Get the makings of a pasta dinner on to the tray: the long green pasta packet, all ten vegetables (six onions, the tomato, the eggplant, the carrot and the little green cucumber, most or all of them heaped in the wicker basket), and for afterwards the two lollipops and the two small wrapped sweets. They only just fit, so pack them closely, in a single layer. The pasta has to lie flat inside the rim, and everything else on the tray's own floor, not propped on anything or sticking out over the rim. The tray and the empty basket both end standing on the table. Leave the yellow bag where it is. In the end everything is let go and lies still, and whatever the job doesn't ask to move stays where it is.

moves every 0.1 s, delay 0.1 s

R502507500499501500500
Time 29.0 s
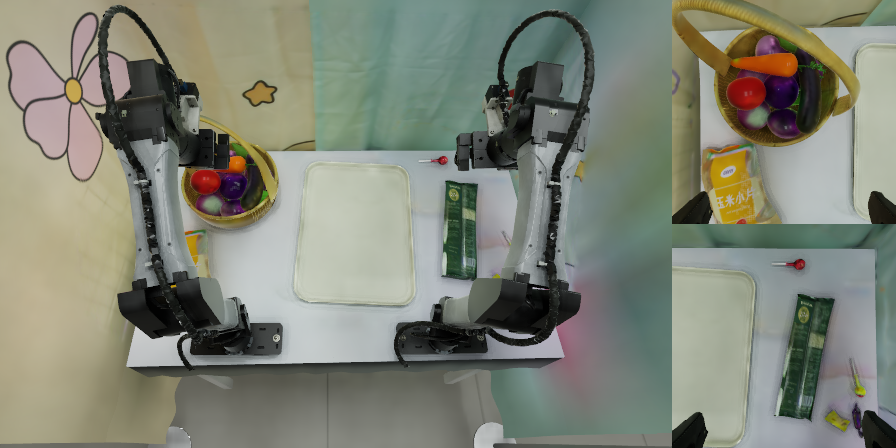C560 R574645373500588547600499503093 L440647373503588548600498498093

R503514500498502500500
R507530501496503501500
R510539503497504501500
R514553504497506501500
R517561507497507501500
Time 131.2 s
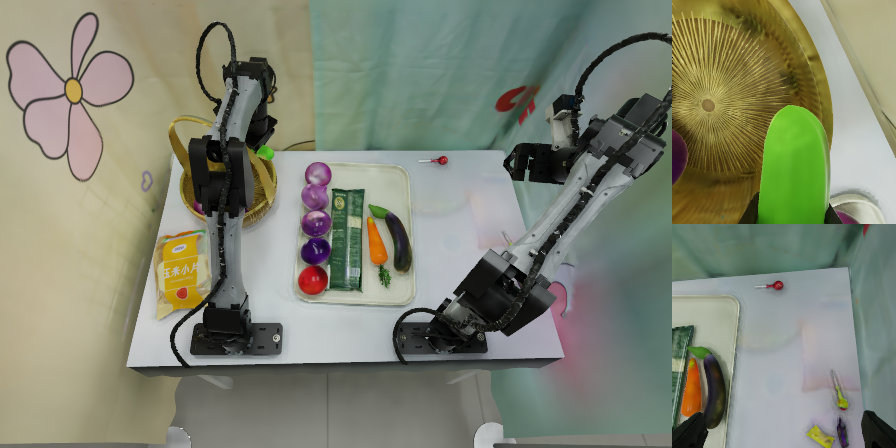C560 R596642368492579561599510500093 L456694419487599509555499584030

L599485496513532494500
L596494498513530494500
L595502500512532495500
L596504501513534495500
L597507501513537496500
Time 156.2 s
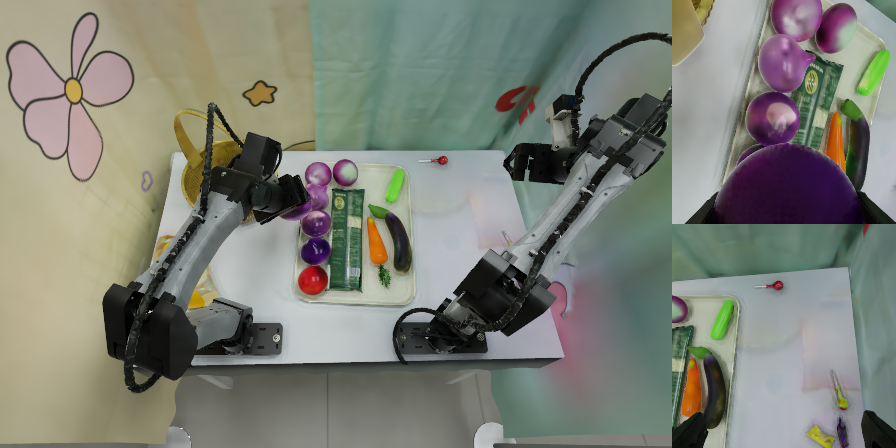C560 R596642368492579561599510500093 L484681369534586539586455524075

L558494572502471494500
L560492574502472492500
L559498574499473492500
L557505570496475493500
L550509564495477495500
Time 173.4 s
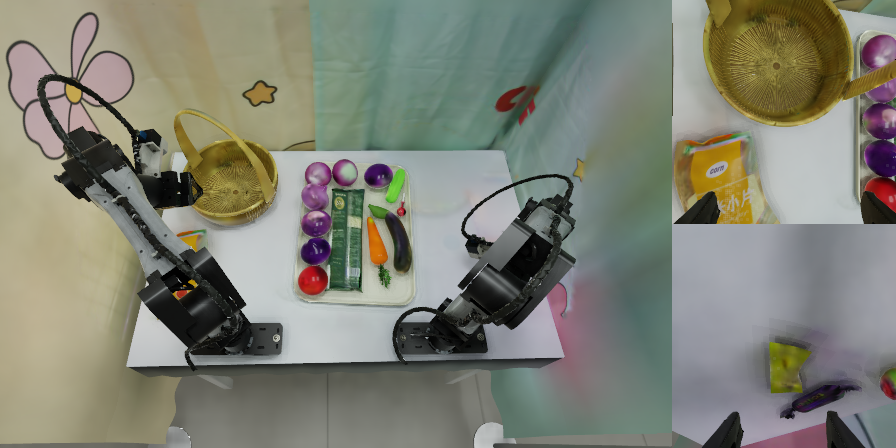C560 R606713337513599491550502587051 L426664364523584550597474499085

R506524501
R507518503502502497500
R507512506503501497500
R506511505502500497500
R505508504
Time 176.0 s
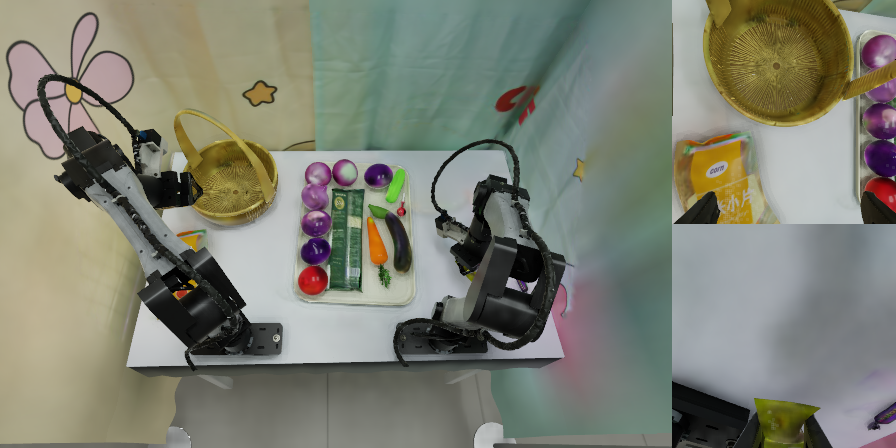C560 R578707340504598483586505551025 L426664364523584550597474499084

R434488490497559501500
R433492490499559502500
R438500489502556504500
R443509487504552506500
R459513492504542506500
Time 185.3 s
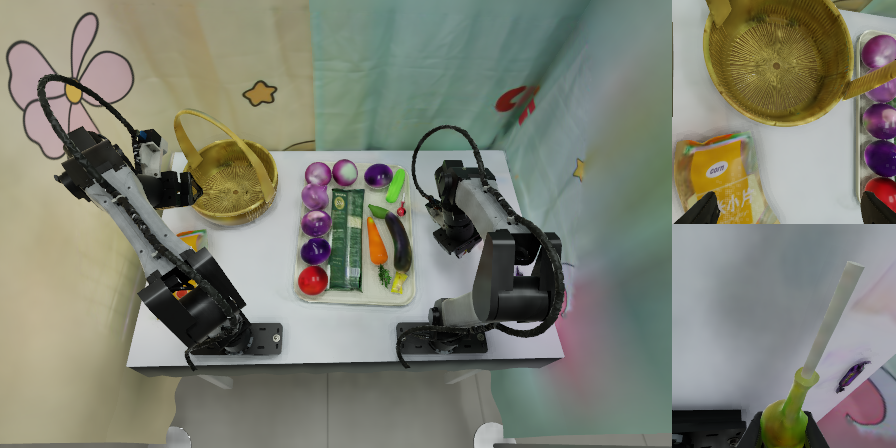C560 R575702348533594487585477547023 L426664364523584550597474499084

R423492459500513505500
R423498461500514506500
R422503466501515506500
R428511475502515506500
R435517483502515507500
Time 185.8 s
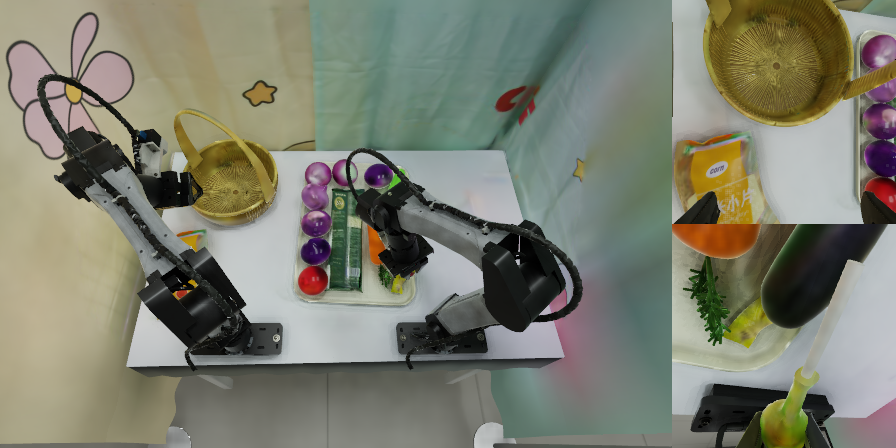C560 R544703334529595486585481548023 L426664364523584550597474499084

R451518492503513507500
R464517499504511507500
R475509503504508507500
R484503504503506506500
R489499502502504504500
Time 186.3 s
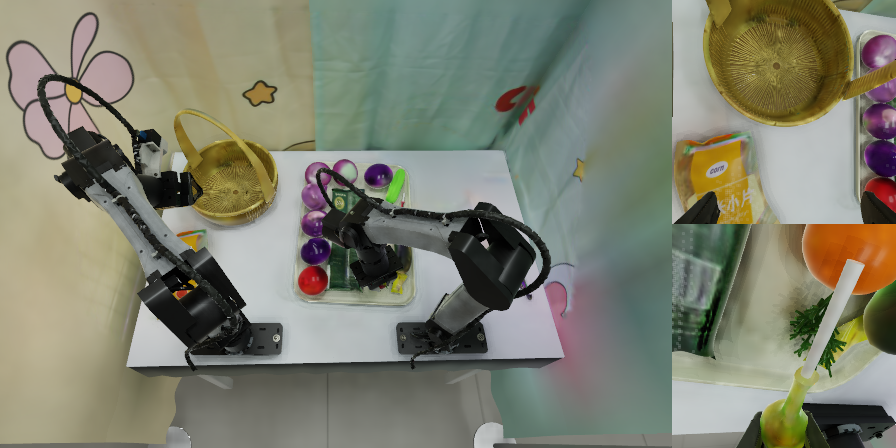C560 R531710331525596484590483539023 L426664364523584550597474499084

R492498501502502503500
R494498501501502502500
R494497501
R495497501
R495497501
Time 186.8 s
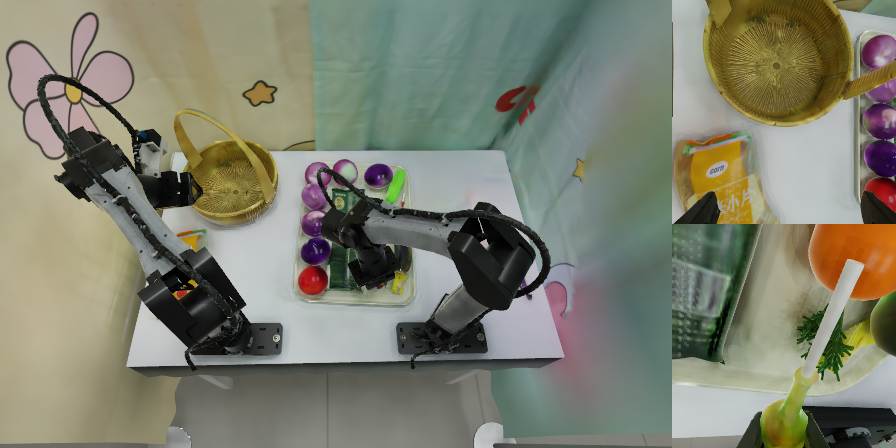C560 R530710331523596485591484537023 L426664364523584550597474499084

R496498501
R498498501
hold
hold
hold
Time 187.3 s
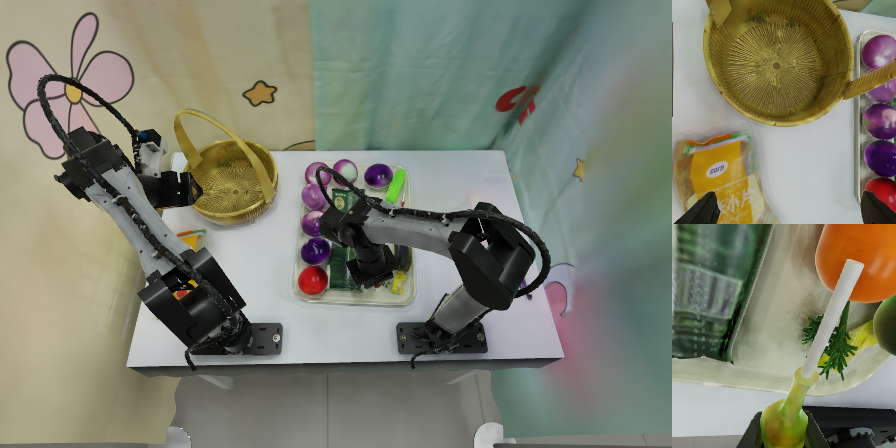C560 R528710331522596485592485537023 L426664364523584550597474499084

hold
R501505499498496499500
R502510498495492498500
R502521498495492498500
R501529498495493499500
R502529498497495500500
R502526498498497500500
R501518499
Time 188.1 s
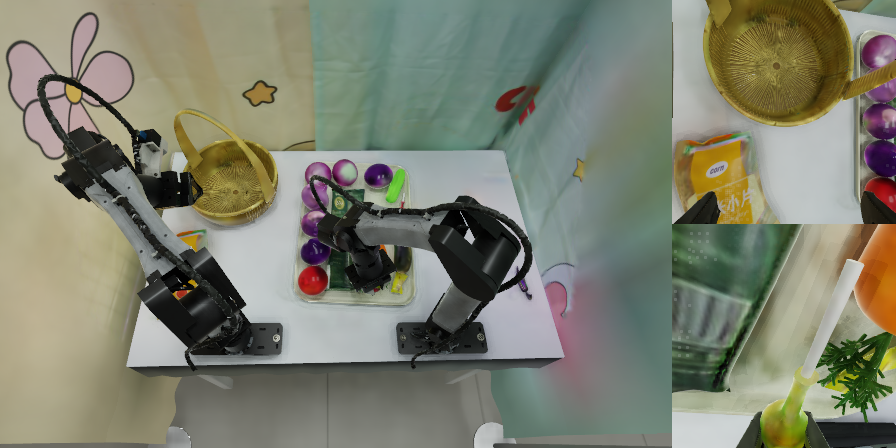C560 R528717331525595482589485543023 L426664364523584550597474499084

R501512499
R503507498499498500514
R504504497499498499509
R505494495498499498505
R503483495
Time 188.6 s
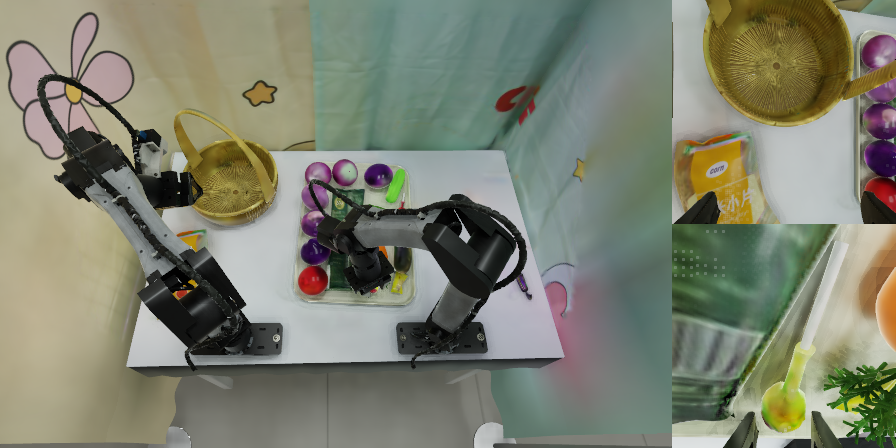C560 R528719331524596483589486543033 L426664364523584550597474499084

R506470495
R508460495
R527458496499501499500
R544461496498503497500
R568471501498505494500
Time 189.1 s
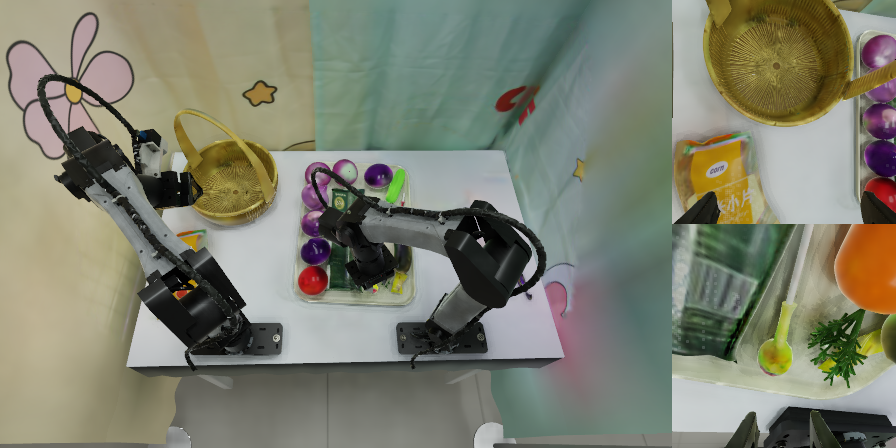C560 R529709331522596483590487543032 L426664364523584550597474499084

R584481506498505492500
R592493508498504490500
R591499510499501490500
R586503511501498490500
R583505513504497490500
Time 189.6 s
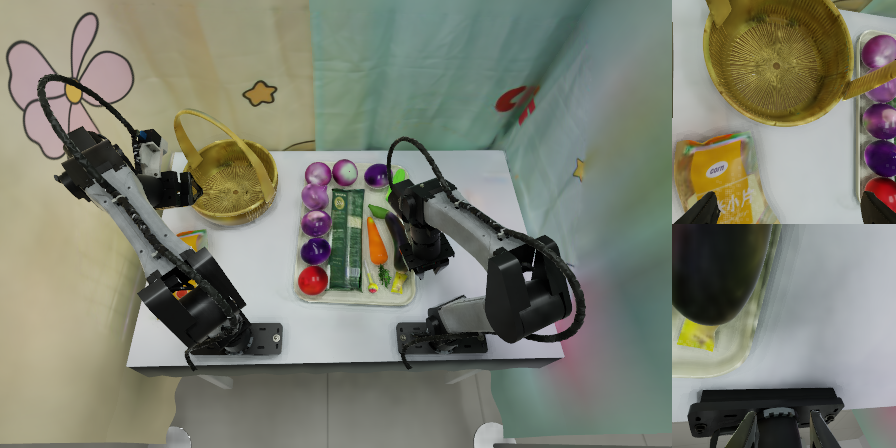C560 R560703336523595479595483524032 L426664364523584550597474499084

R582505514508496491500
R582505515511496491500
R584504513514495490500
R584504513516494490500
R577504513516493490500
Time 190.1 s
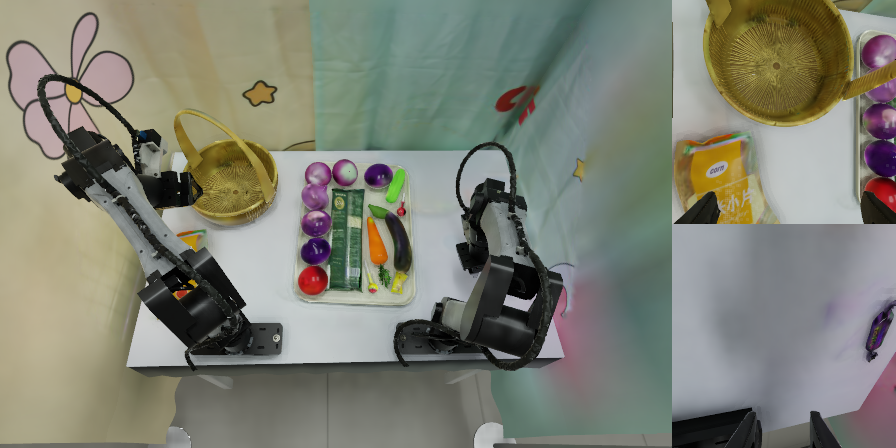C560 R592706337527595486596474510032 L426664364523584550597474499084

R570504515516492490500
R550507517513491492500
R535512516509491494500
R519510514506492496500
R511505511505494497500
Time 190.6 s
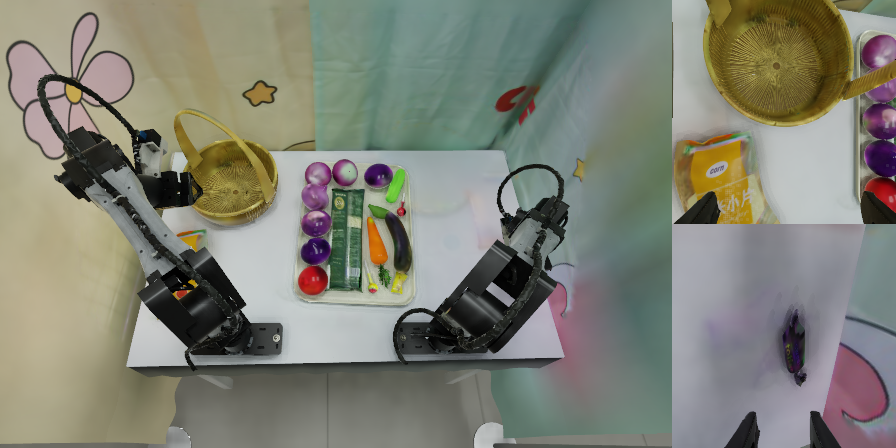C560 R613709337534594498594466508032 L426664364523584550597474499084

R507500508504497498500
R505500505503498498500
R504501504
R504501503
R502501502
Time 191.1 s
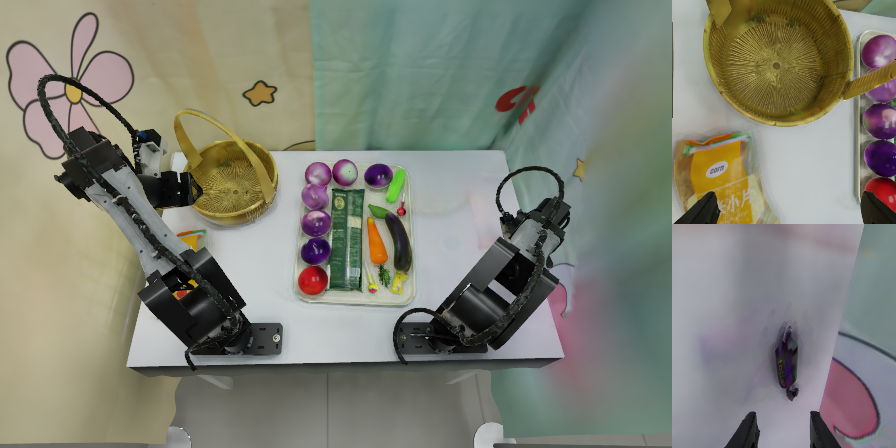C560 R615709339536593502593464511032 L426664364523584550597474499084

hold
hold
hold
hold
hold
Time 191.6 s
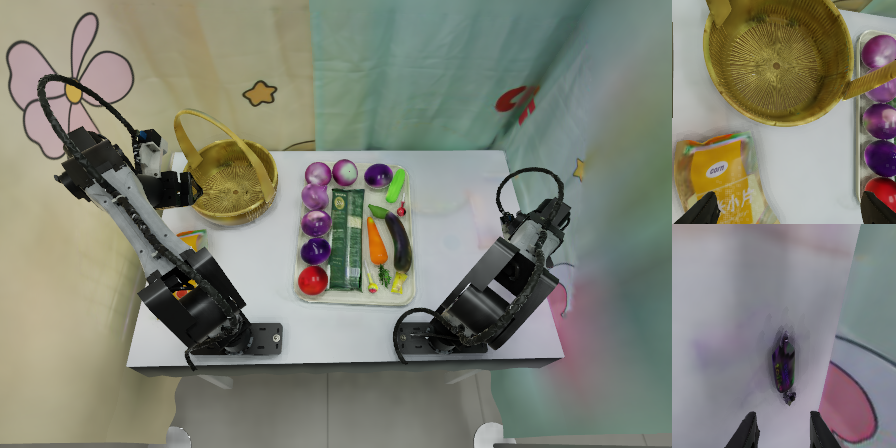C560 R615710340536593503592463511032 L426664364523584550597474499084

R503504498502496500500
R507508497504492500500
R512516499504492500500
R516520506504493499500
R514519511503494498500
R510518510503496499500
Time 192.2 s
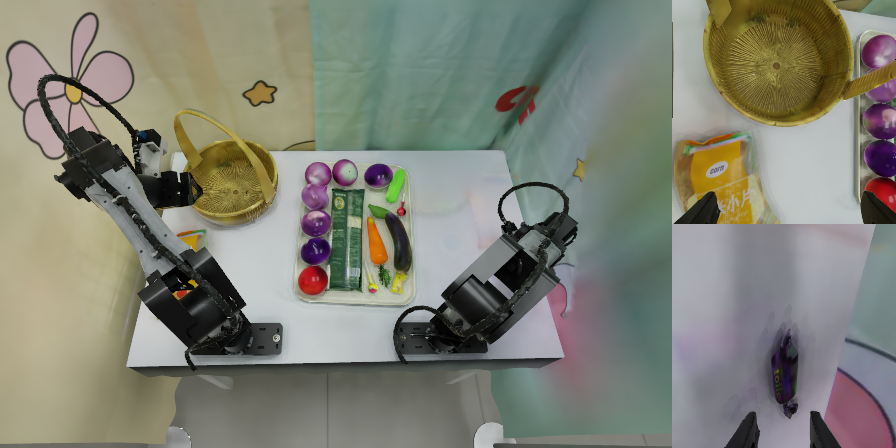C560 R618716338534594507593465514032 L426664364523584550597474499084

R507513508503497498500
R507510507502498498500
R505508505
R503505504
R502503503
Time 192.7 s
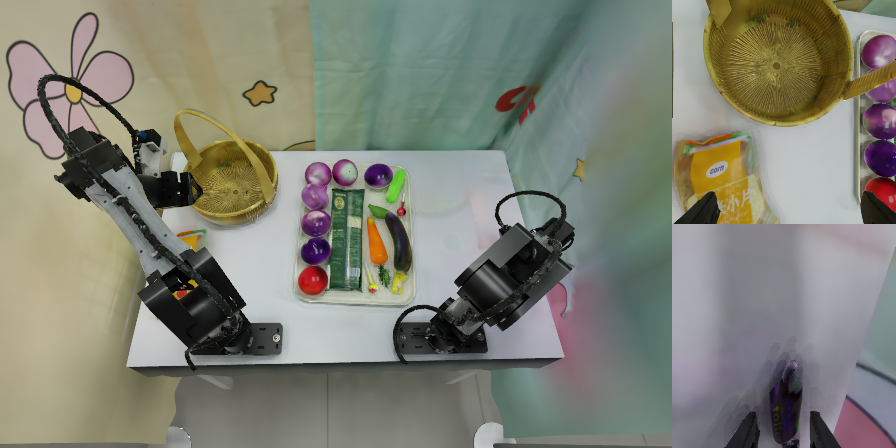C560 R620721339535593509592464516032 L426664364523584550597474499084

R501503502
R500504501500500500494
R499504500500500501494
R499504500500500501488
R499503501500500501488
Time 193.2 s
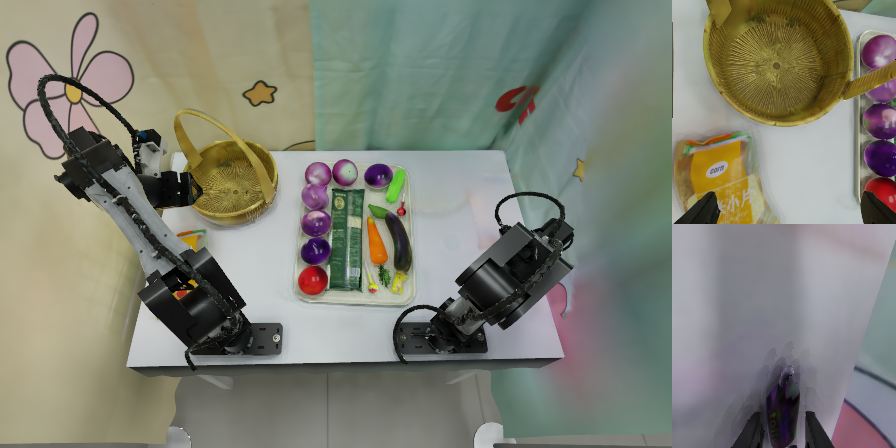C560 R620721340536593510591463516025 L426664364523584550597474499084

R497492500500500501488
R495480500500500501491
R487468503500499501492
R481459509500498501494
R462463521499495502500
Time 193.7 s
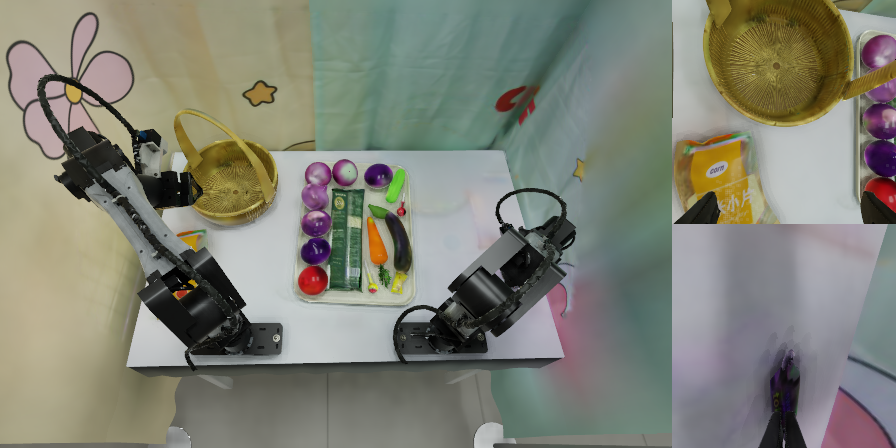C560 R618716340536593511591462517002 L426664364523584550597474499084

R445473527497494505500
R430483533495493508500
R427486535494495508500
R428487539495496507500
R429489540495497507500
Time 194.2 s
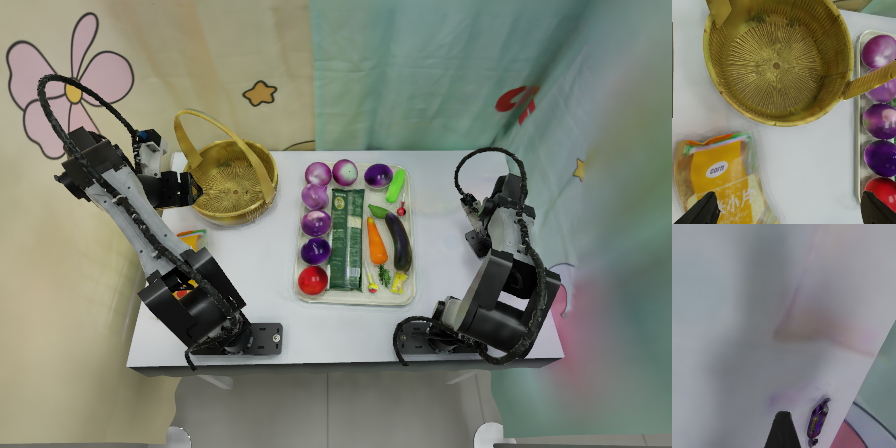C560 R594707358527595517588468536000 L426664364523584550597474499084

R431490540496497507500
R432489542497496506500
R430489545498494507500
R429490546498492507500
R427494546499491508500
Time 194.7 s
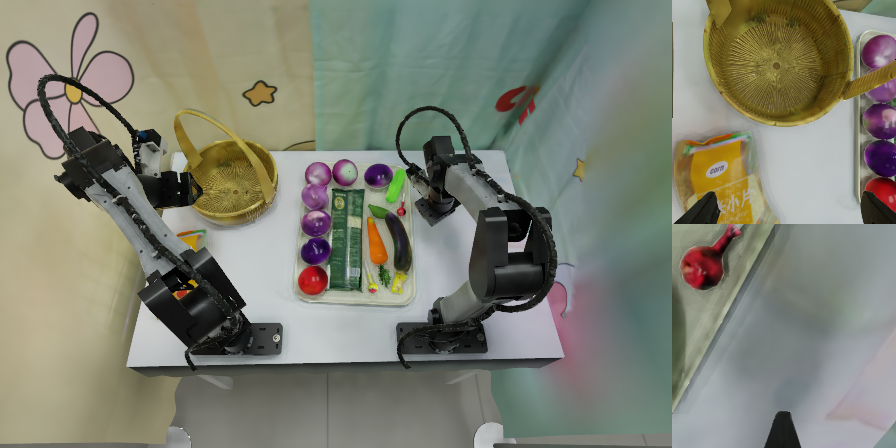C560 R565704378517597517583477551000 L426664364523584550597474499084

R426498545499490509500
R433505538499492509500
R440510532499494508500
R458513520499497506500
R471513515500498505500
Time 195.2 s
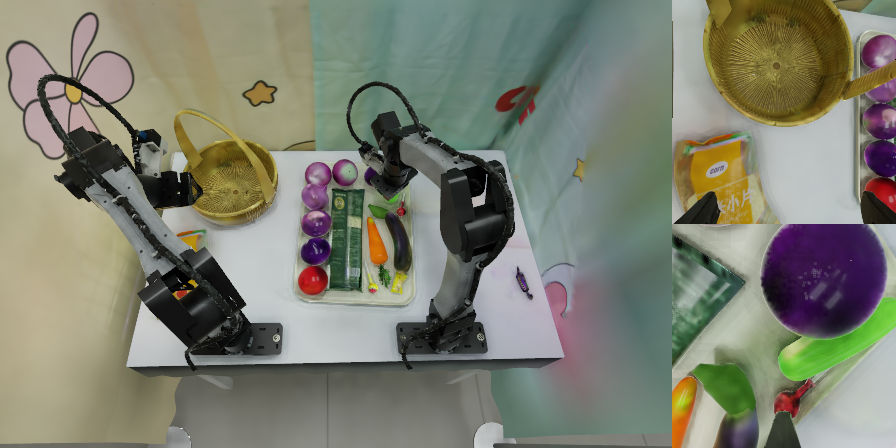C560 R538706395505598518576485563000 L426664364523584550597474499084

R485507509501500503500
R491501508
R494498506
R495498505
R495498504
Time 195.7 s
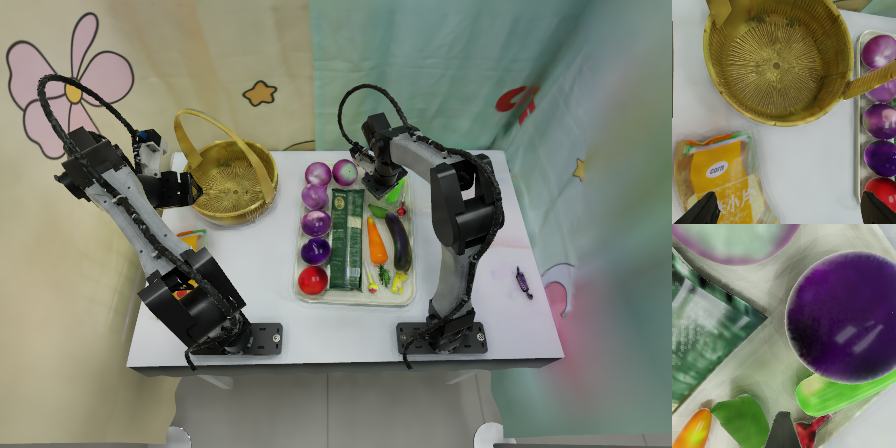C560 R534709397502598518576487564000 L426664364523584550597474499084

R495498504
R496498503
R497499502
hold
hold
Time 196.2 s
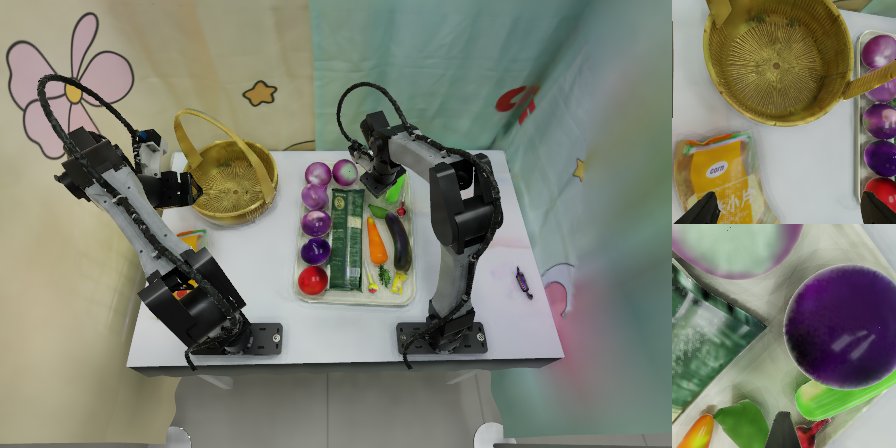C560 R533709399501598519576487563000 L426664364523584550597474499084

hold
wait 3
R509497494498501499508
R517494490496502499508
R535488481494504497517
R551481474492505495512
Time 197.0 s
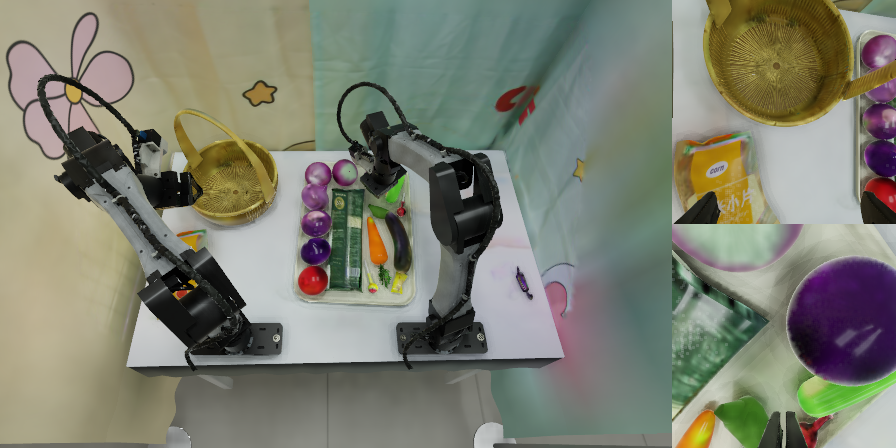C560 R534709397502599516577488563008 L426664364523584550597474499084

R569479462490507493523
R578481451489507492517
R580490442486506491509
R580496438485505489500
R578500438485504489500
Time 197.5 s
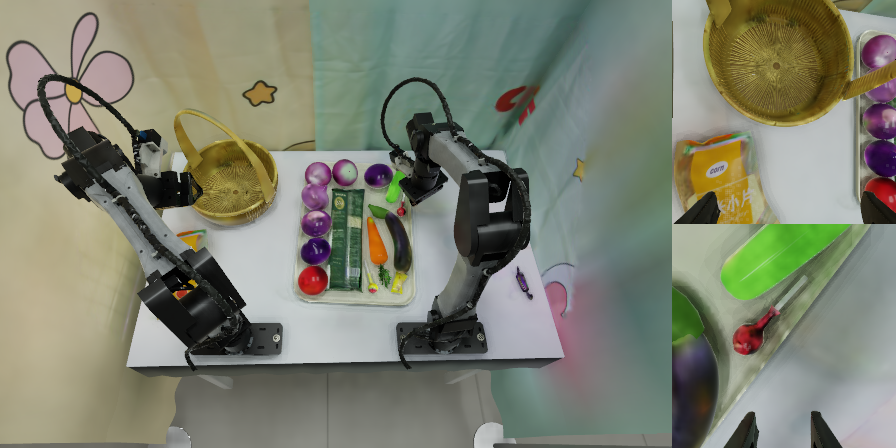C560 R560704385509600504584490553033 L426664364523584550597474499084

R577502438485504488500
R577501439486504488500
R577502440486504487500
R576502440486503487500
R576503441486502487500
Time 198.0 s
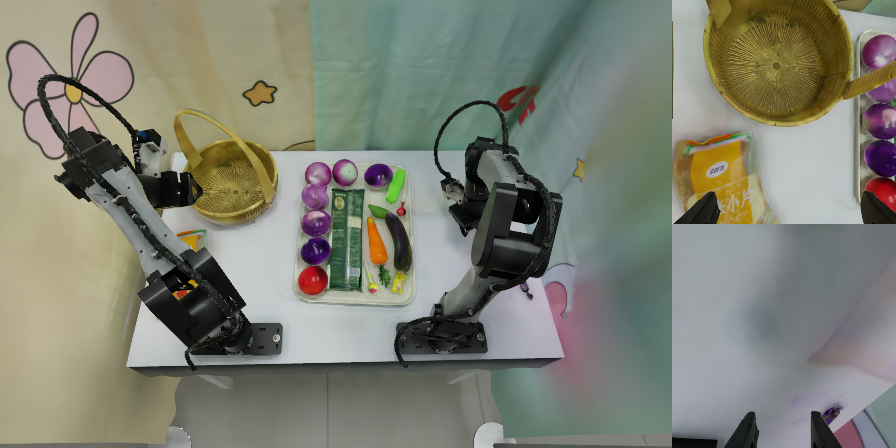C560 R590706363519597485590489543033 L426664364523584550597474499084

R568504448487500488500
R561506456489499488500
R543508469492497491500
R529512478494496493500
R516510486495496496500
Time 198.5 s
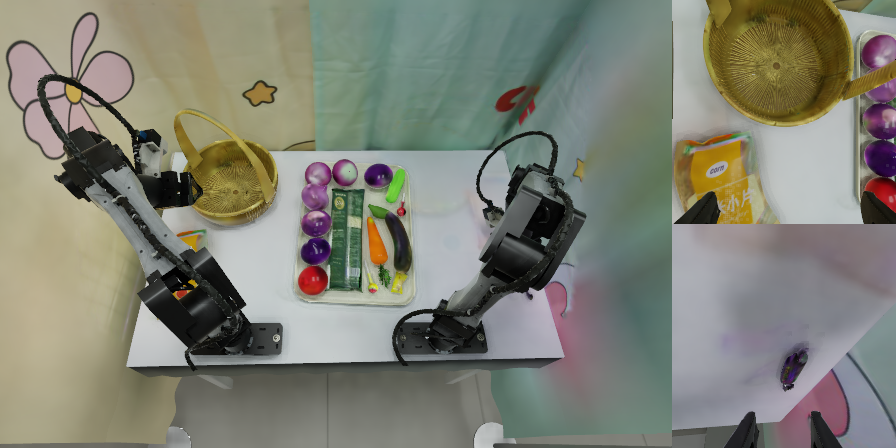C560 R614709346528592472591484538033 L426664364523584550597474499084

R508507490496496498500
R505503491496497498500
R502502490496498499500
R501502489496499499500
R500503489496499500500
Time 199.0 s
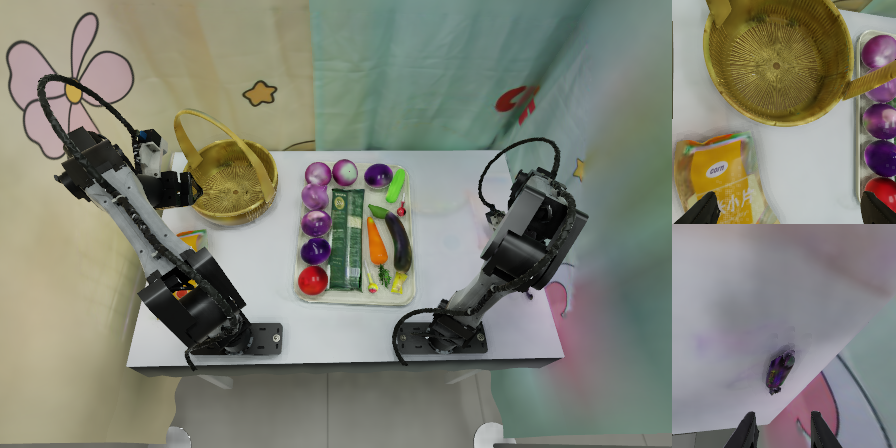C560 R616711346531591472590482541033 L426664364523584550597474499084

R500502491497500500500
R501500495
R501499497
hold
hold
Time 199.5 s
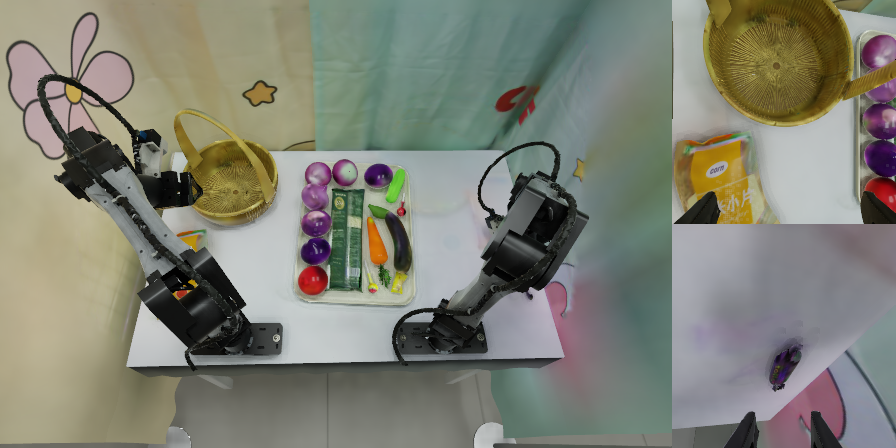C560 R616711343531590469589483541033 L426664364523584550597474499084

hold
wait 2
R503505498
R506510495
R509518493
R512522494
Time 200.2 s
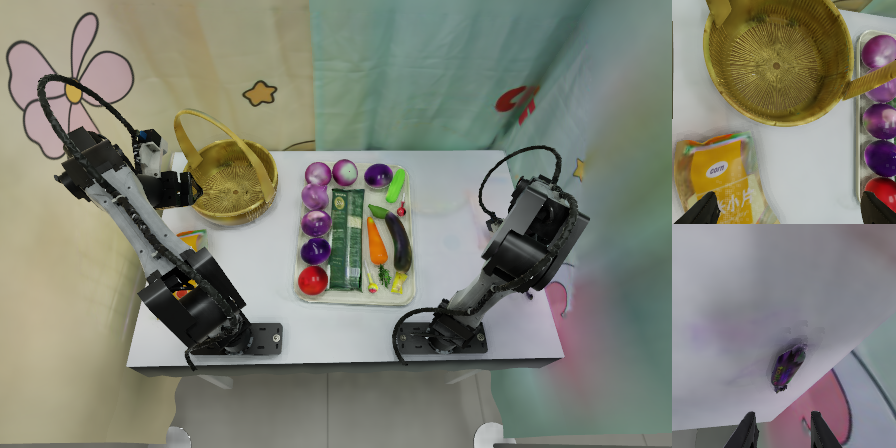C560 R617713341531590468590484541033 L426664364523584550597474499084

R510522497
R508520500
R506517503
R506515503
R503512502
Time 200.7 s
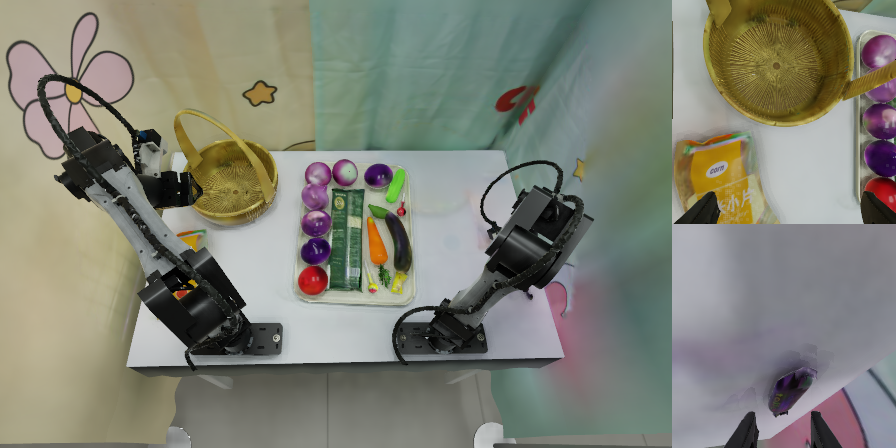C560 R620719339531590469590483541033 L426664364523584550597474499084

R500509501
R492507500504501502500
R486506499509503504500
R479505498516506508500
R477501501523509510500
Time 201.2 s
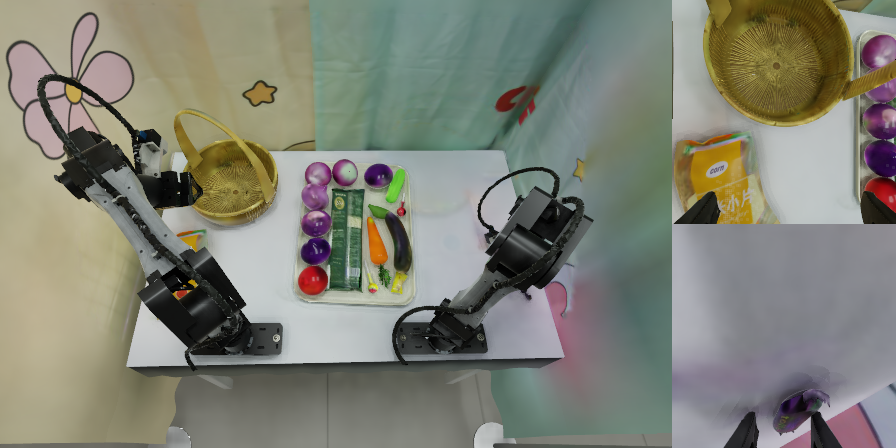C560 R618722337529591471590484540033 L426664364523584550597474499084

R475502503526511513495
R474503506528511515495
R476504508525510514500
R478503509522508513500
R485502512516504509500
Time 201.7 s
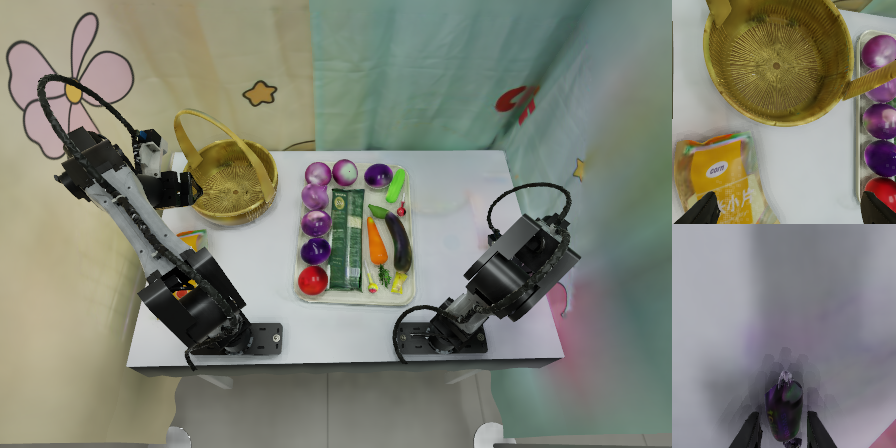C560 R609722333514599493597487522029 L426664364523584550597474499084

R491502512511502506500
R495501512507500504494
R497501509505500503494
R498501508504501502488
R498502507504501502488
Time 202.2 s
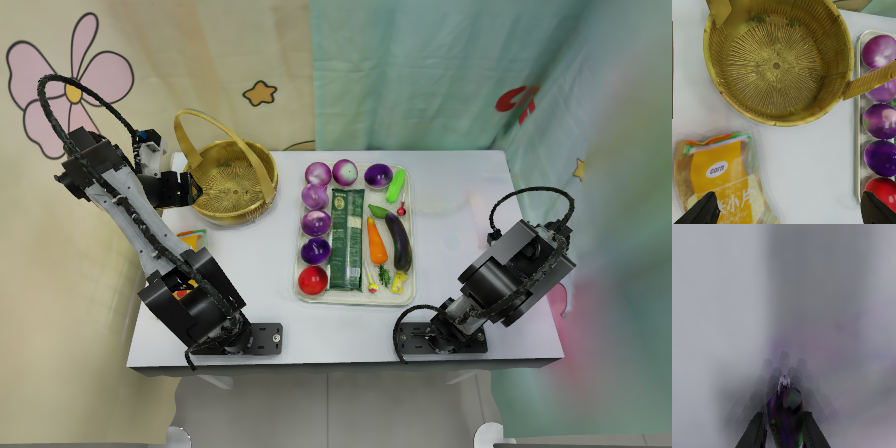C560 R607723335509600501598491518022 L426664364523584550597474499084

R499502506503501501489
R498502505503500501490
R498493505503500501494
R498485504502500501494
R497480505502500501494
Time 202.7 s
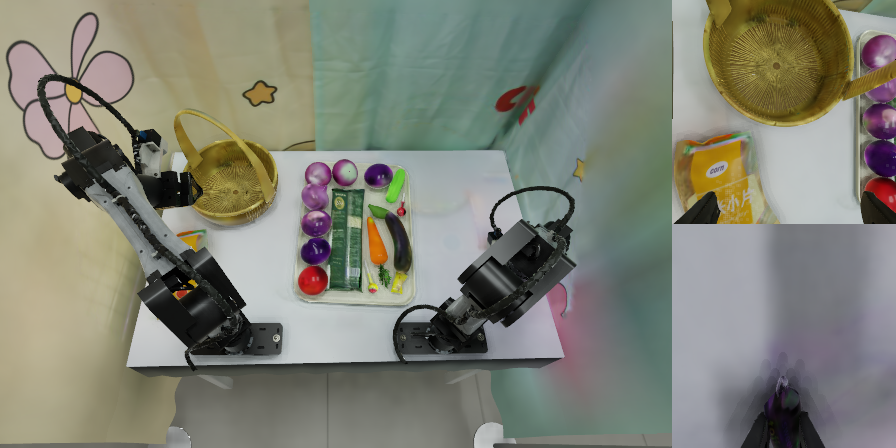C560 R606722336509600503598491518019 L426664364523584550597474499084

R499475504501499500504
R499481502
R498488500
R498494498
R500494499
